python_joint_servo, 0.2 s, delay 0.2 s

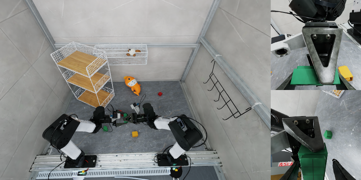R joints 32 91 34 31 -54 51, 233 6 138, 1 97 -26, 29 -25 -92, 57. L joints -29 96 27 53 55 29, 244 12 143, 9 -99 -14, -96 -4 -28, 64. Camera -135 -50 904, 65 -1 -76, -2 -100 0
right.servo_j([0.552, 1.597, 0.586, 0.545, -0.951, 0.886])
right.gripper.move(0.057)
left.servo_j([-0.504, 1.669, 0.466, 0.928, 0.966, 0.514])
left.gripper.move(0.064)

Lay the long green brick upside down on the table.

right.servo_j([0.549, 1.601, 0.599, 0.573, -0.928, 0.893])
right.gripper.move(0.056)
left.gripper.move(0.023)
